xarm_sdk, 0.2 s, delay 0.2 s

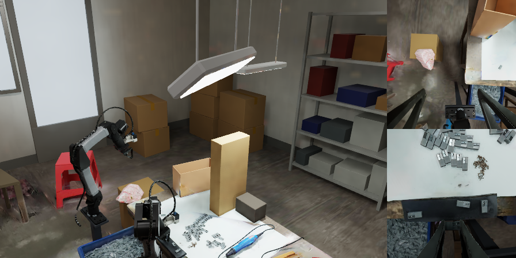R 165 -189 54, 38 -6 -92, -9 -100 2, 27. L 276 354 296, 46 0 -89, -2 -100 -1, 93. Camera -526 -1172 1089, 62 70 -35, 75 -67 0
right.set_servo_cartesian([164.6, -189.0, 54.4, 178.5, -22.3, -4.8])
right.set_gripper_position(243)
left.set_servo_cartesian([276.5, 353.7, 296.0, -179.3, -27.1, -1.3])
left.set_gripper_position(849)

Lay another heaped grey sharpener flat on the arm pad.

right.set_servo_cartesian([169.0, -201.0, 61.1, 179.9, -46.2, -10.4])
right.set_gripper_position(208)
left.set_servo_cartesian([276.4, 353.6, 296.0, -179.4, -27.1, -1.3])
left.set_gripper_position(850)
